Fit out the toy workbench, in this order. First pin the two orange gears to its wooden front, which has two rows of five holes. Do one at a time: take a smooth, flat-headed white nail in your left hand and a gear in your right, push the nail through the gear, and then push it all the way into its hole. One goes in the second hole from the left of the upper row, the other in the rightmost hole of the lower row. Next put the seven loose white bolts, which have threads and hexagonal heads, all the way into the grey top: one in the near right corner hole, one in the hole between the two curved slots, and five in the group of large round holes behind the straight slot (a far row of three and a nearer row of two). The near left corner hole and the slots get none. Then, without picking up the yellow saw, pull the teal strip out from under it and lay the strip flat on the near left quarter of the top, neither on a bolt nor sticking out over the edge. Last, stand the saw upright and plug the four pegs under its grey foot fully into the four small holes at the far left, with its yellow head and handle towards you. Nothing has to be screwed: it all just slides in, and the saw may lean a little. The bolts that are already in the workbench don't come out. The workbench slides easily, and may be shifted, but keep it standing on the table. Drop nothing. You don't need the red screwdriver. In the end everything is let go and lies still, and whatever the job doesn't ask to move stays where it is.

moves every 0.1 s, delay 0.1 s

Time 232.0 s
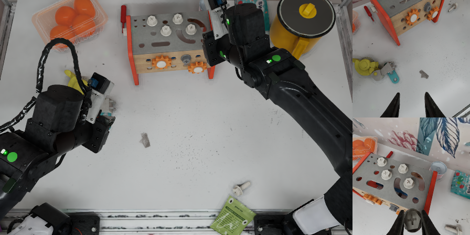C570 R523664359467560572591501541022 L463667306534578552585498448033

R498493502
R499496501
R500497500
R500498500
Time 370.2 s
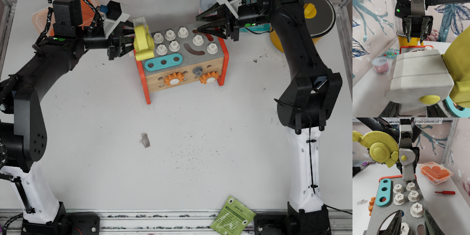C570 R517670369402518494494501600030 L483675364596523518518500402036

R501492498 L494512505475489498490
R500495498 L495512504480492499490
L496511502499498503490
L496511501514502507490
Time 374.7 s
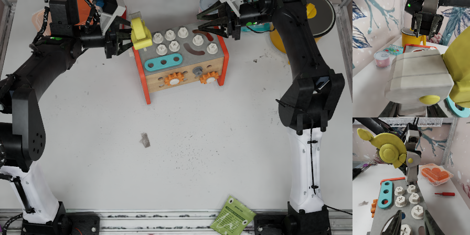C570 R517668368402518494494501600030 L481675366595524521524488404036

L507511495512505506490
L507511496508503505490
L507512497490498501490
L506512498475493498490
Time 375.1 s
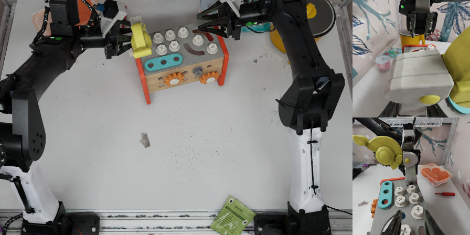C570 R517668368402518494494501600030 L481675365595524519520499402036

L505512498475493498490
L506512497480495499490
L507511495498501503490
L507511494513505506490
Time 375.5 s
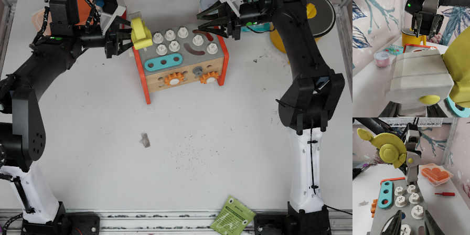C570 R517668368402518494494501600030 L481675366595524521524488404036

L507511494512505506490
L507511495508503505490
L506512496496500503490
L506512497487497501490
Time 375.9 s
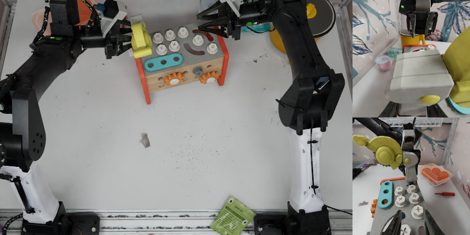C570 R517668368402518494494501600030 L481675365595524520520500402036

L506512497487497501490
L506512497488497501490
L506512497490498501490
L506512496491498501490
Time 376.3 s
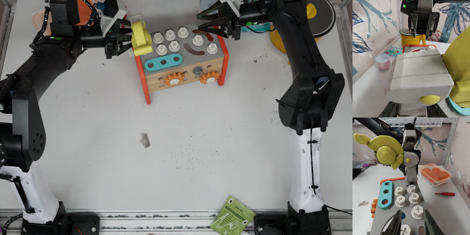C570 R517668368402518494494501600030 L481675366595524520522495403036

L506512496492499501490
L506511496493499502490
L506511496493499502490
L506511496493499502490
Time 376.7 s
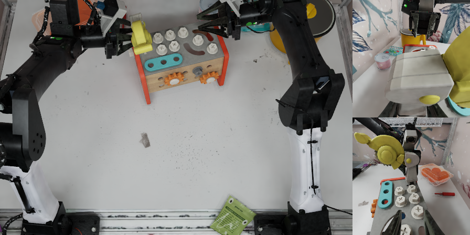C570 R517668368402518494494501600030 L481675366595524520522494403036

L506511496493499502490
L506512496493499502490
L506511496493499502490
L506511496493499502490
L506511496493499502490
L505506497494499501490
L504502497495499501490
L503496498497500501490
L502491499499500501490
L502486499
L503481498
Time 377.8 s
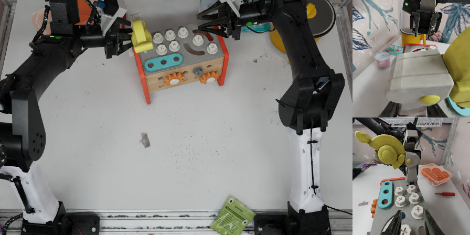C570 R517668368402518494494501600030 L481675366594526520523491403036

L509478496501502500490
L514476494501502500490
L512477494502502499490
L511477494503503499490
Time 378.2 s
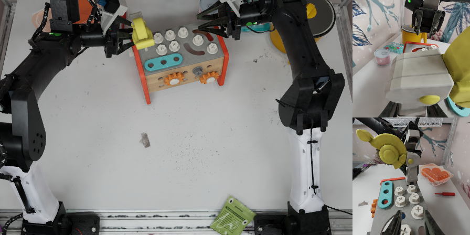C570 R517668368402518494494501600030 L481675366594529521525489404036

L510477494504503498490
L509477494504503498490
L509476494504503498490
L509476494504503498490
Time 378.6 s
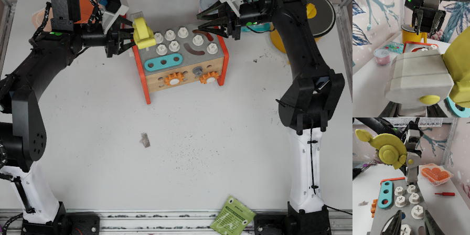C570 R517668368402518494494501600030 L481675366593529521525488404036

L509476494504503498490
L509477494505503498490
L509476494505503498490
L508477495505503498490
L507477495505503498490
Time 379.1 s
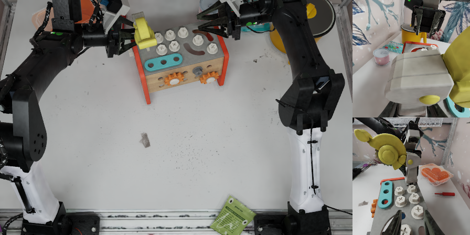C570 R517668368402518494494501600030 L482675366593529520525488404036

L506477496505503498490
L506477496505503498490
L506477496505503498490
L506478496505503497490
